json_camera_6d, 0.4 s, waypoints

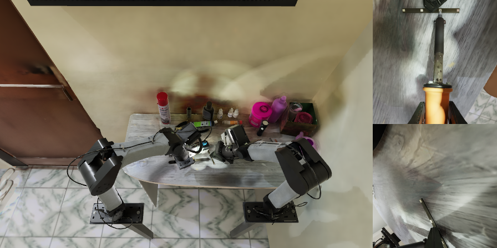R 120 145 1013, -61 25 75, 74 53 42, 0. L 3 160 944, 24 45 86, 35 79 -51, 28. Camera 949, -1 -53 -84
{"right": {"position": [0.120, 0.145, 1.013], "rotation": [0.289, -0.810, 0.510, 0.736, 0.528, 0.422], "gripper": 0.000}, "left": {"position": [0.003, 0.160, 0.944], "rotation": [0.905, -0.425, -0.030, 0.352, 0.786, -0.509], "gripper": 0.028}}

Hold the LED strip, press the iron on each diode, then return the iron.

{"right": {"position": [0.122, 0.147, 1.015], "rotation": [0.297, -0.804, 0.515, 0.748, 0.531, 0.399], "gripper": 0.000}, "left": {"position": [-0.003, 0.148, 0.929], "rotation": [0.910, -0.408, -0.074, 0.321, 0.807, -0.496], "gripper": 0.000}}
